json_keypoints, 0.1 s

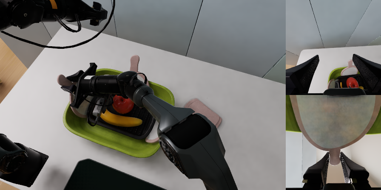R 258 297 138, -9 93 -35, -100 -10 -1, 32. L 416 253 326, 77 -10 -63, -7 -99 7, 94. Camera 24 -58 700, 44 17 -88, 35 -94 0
{"right": {"points": [268.6, 185.6, 180.7, 284.4, 300.0, 138.8, 232.5, 295.0, 138.0]}, "left": {"points": [323.3, 265.2, 401.5, 411.7, 196.4, 330.0, 419.9, 309.6, 321.8]}}

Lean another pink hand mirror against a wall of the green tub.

{"right": {"points": [268.6, 185.6, 180.7, 268.4, 298.4, 138.5, 248.5, 296.5, 138.2]}, "left": {"points": [323.4, 265.2, 401.5, 411.7, 196.4, 330.0, 419.9, 309.6, 321.8]}}
